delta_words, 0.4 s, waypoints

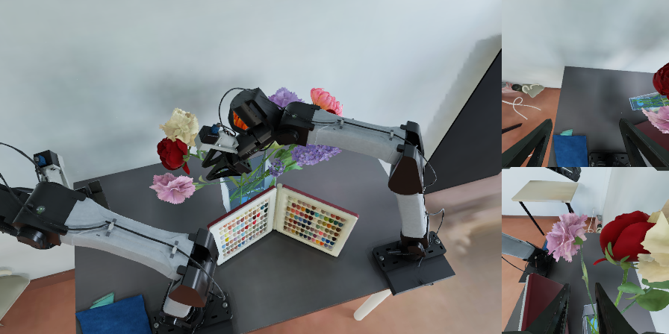R -99 705 478, -80 53 -28, -33 1 95, 36. L -354 650 367, -18 70 69, 94 -8 32, 92. Camera 1001, 0 82 57, 100 0 0

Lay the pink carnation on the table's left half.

R left 3 down 11 near 4 tipaway 4 tipleft 2 close 1 L right 0 tipaway 0
